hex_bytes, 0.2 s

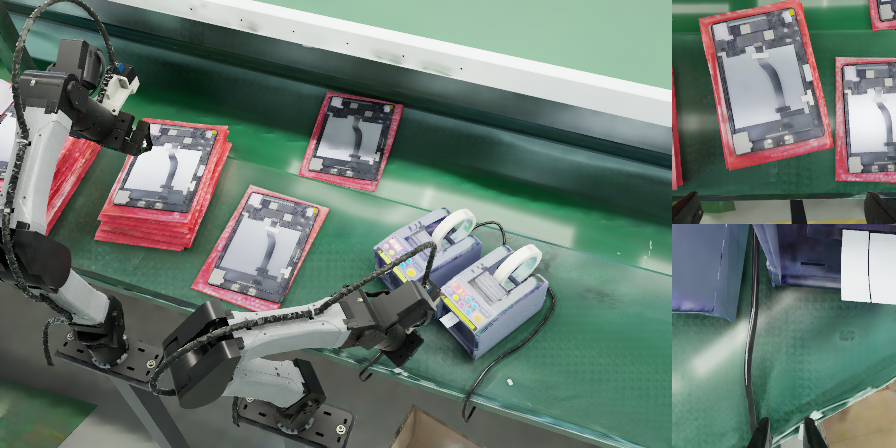R 108 1123 551, 35 88 33, 67 1 -74, 20. L -396 895 839, 16 89 44, 94 1 -35, 93. Camera 1203, -1 81 59, 100 1 0

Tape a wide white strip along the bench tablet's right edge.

83C8728217C180D880C90800800800800800800000
